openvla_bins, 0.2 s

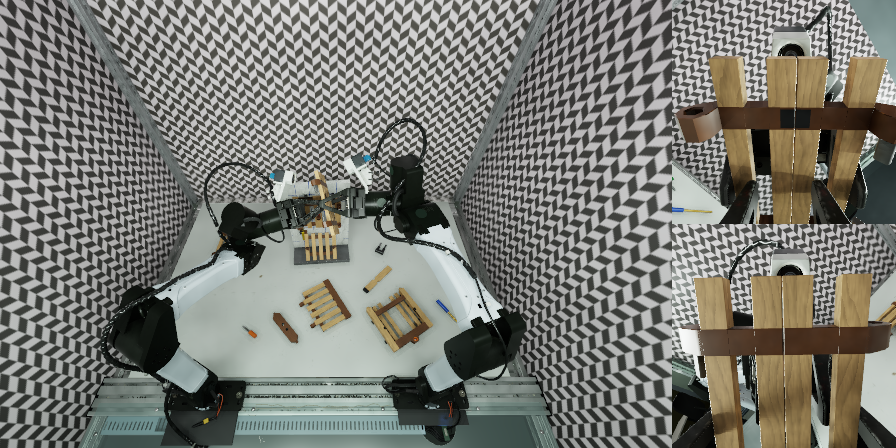R -19 -45 634, -99 1 17, 17 -1 99, 71. L -35 -44 642, 94 -29 -15, -16 0 -99, 31. Camera 887, -1 -63 -77

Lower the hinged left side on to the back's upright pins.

128 128 128 128 128 128 82 124 130 129 128 128 128 89
